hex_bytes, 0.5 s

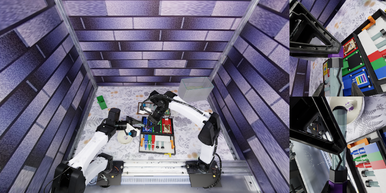R 28 681 329, -50 77 -40, 41 62 67, 21. L -31 693 344, 91 37 19, -18 76 -63, 38. Camera 886, 0 76 65, 100 0 0

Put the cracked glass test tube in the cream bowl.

800800800800800800E658078048027FD7F27F4966
